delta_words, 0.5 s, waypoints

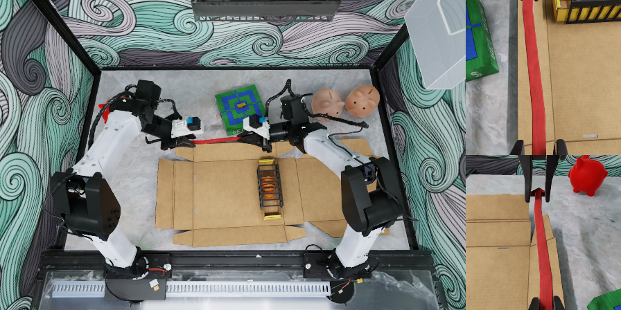R 23 753 338, -94 34 -1, -2 -1 100, 9. L -132 750 325, 64 77 1, 2 0 -100, 22. Camera 893, 0 94 35, 100 0 0

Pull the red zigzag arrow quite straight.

R left 3 up 1 near 5 ccw 1 close 9 L right 11 up 2 away 4 ccw 2 tipright 7 open 10
